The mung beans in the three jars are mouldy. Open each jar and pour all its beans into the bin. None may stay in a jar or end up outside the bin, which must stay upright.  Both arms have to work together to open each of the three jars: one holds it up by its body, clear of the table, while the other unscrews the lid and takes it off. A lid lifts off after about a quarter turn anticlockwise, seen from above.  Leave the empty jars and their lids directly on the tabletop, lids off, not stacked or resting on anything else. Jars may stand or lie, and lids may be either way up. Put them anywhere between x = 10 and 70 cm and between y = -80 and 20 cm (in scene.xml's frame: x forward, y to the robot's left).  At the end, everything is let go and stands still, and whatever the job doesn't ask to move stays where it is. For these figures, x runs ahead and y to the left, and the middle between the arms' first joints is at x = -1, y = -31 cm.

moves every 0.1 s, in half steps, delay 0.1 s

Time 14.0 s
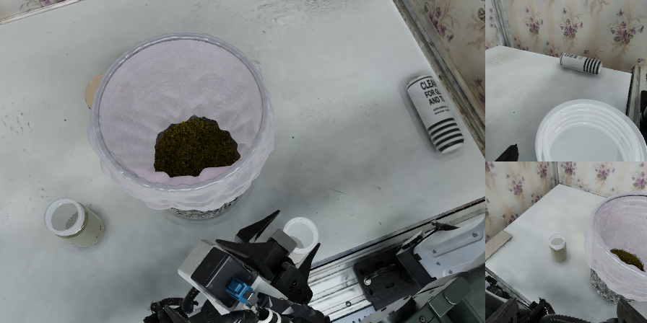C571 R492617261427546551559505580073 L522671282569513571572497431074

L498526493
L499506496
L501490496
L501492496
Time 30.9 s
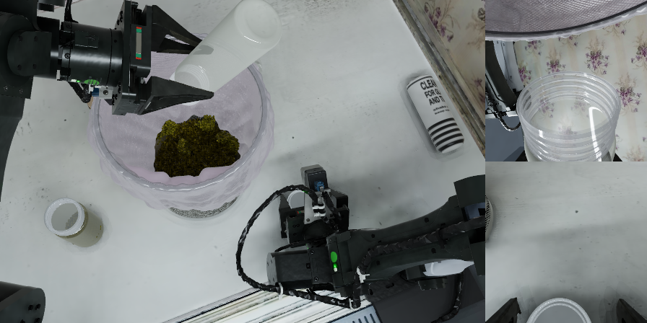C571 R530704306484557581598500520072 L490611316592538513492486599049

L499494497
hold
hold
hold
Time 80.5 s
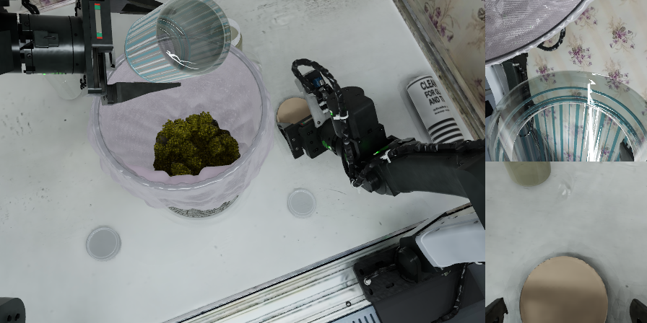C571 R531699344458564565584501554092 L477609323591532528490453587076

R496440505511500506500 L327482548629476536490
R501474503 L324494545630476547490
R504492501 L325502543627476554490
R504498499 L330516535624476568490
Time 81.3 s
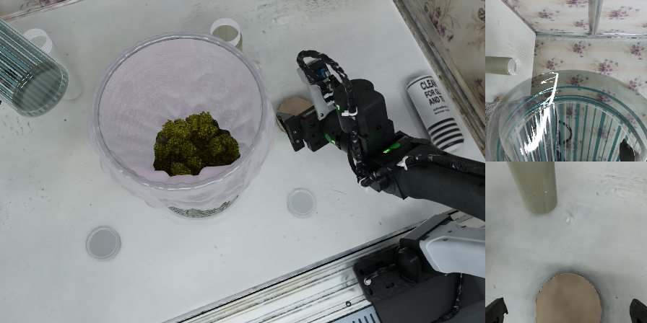C571 R530691345456559567584501555092 L424621327567513574511401508076

R501492504 L429568513607480615490
R501494503 L450576516602478619490
L459578519601476621490
L465582521595474621490
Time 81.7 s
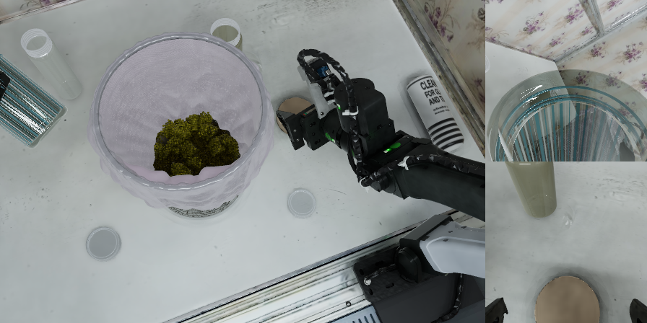C571 R530690345456558568584500554092 L419638325560509580550419471076

L470590525591470620490
L474598520580470609490
L482598515572470602490
L484592509557474584490
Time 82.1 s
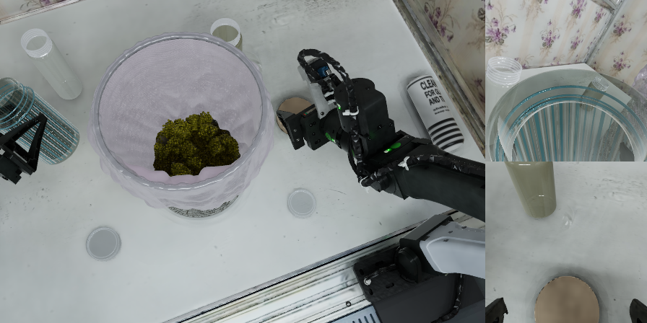C571 R530690345456558568584500554092 L420658323553508585580460454076

L485588505545476569490
L483570505534478553490
L482556504526482541490
L481540506520484528490
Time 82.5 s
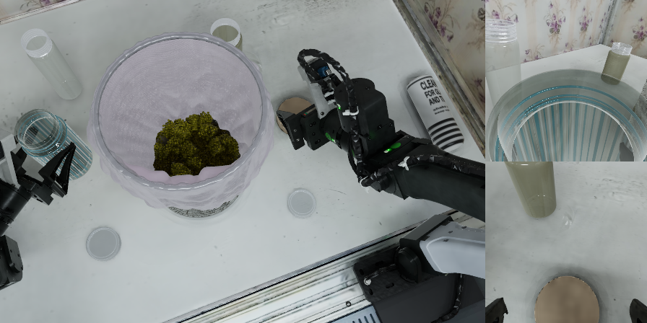C571 R530690345456558568584500554092 L423677321549511587587485453076

L480532508515484523490
L480530508509486516490
L481530506506486513490
L480518508507486511518
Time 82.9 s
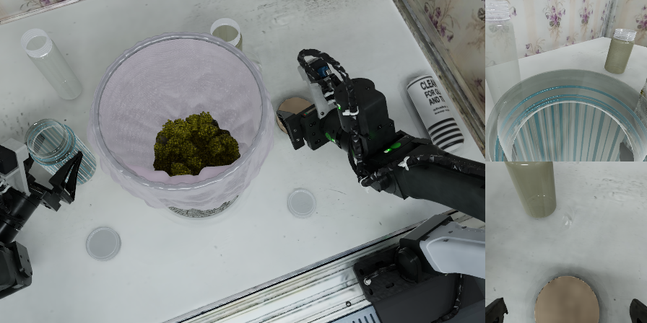C571 R530690345456558568584500554092 L424682320548512587588490453076

L480512510507486511518
L480512508505486510516
L480520508501486509500
L480524508499486508500
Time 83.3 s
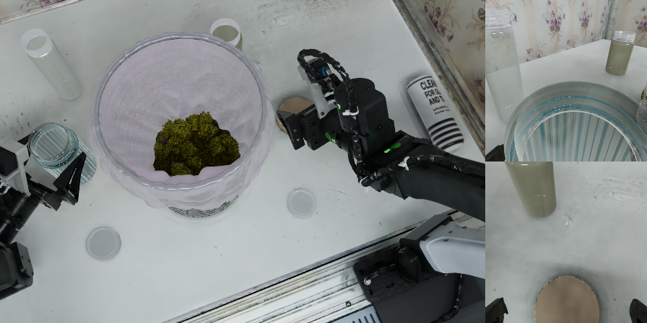C571 R530690345456558568584500554092 L424681320548509587588493453092

L480526508497486508500
L489528490492494504500
L498524471489504500500
L491508437483506494500
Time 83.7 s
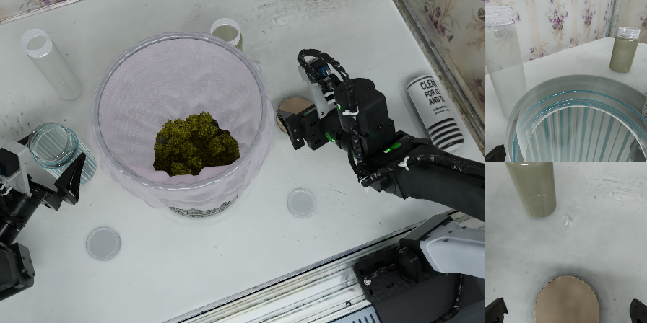C571 R530690345456558568584500554092 L423683320546511588589495454092

L479490410479506488500
L465444415492498493500
L464416434503496499500
L478428460506496502500
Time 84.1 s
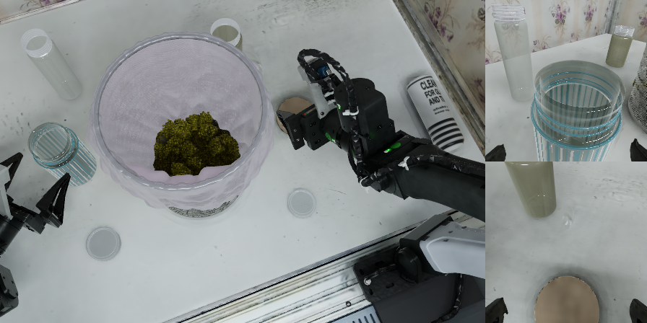C571 R530690345456558568584500554092 L418678309544513589590492457092

L485450476503498503500
L497486486
L499504491493500495500
L500506494495500496500
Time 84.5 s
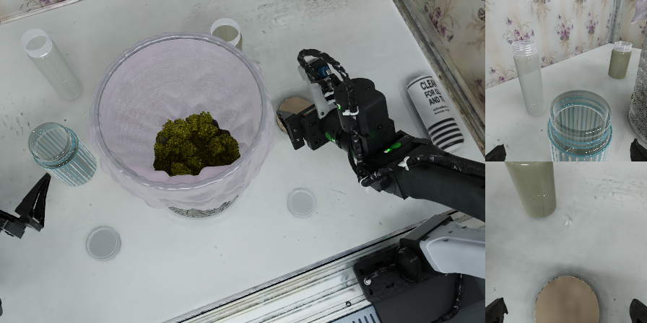C571 R530690345456558568584500554092 L415668306542510590591498458092

L498504495
L498502495
L498502495
L499502496
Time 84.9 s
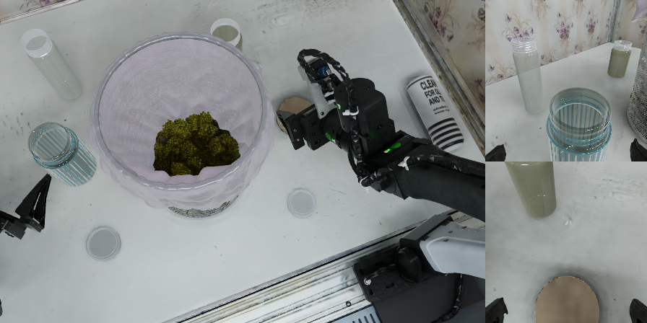C571 R530690345456558568584500554092 L415669306542511590591497458092

hold
hold
hold
hold
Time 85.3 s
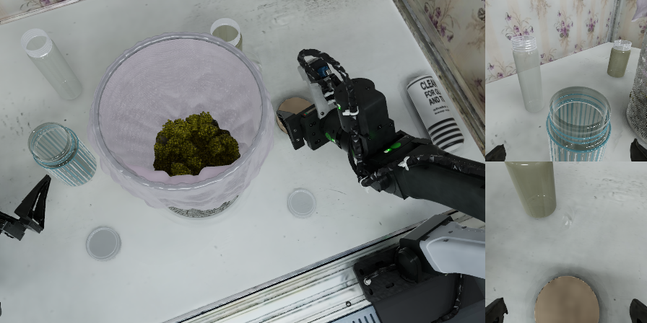C571 R530690345456558568584500554092 L415669306542511590591496458092

hold
hold
hold
hold
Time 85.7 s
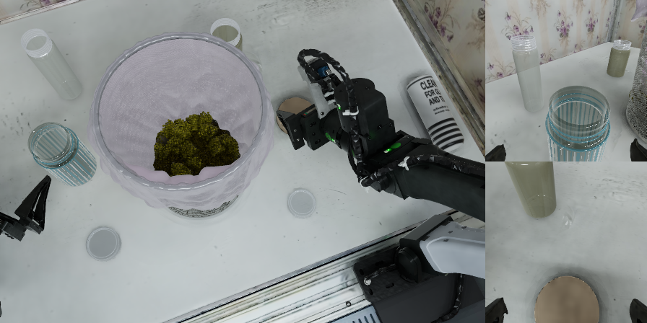C571 R530690345456558568584500554092 L415669305542511590591496458092

hold
hold
hold
hold
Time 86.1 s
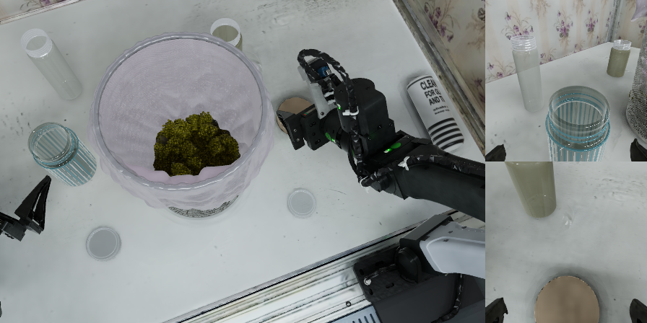C571 R530690345456558568584500554092 L415669305542511590591496458092

hold
hold
hold
hold
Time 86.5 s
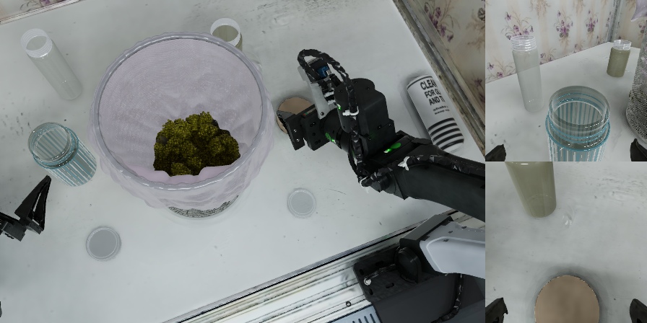C571 R530690345456558568584500554092 L415669305542511590591496458092

done
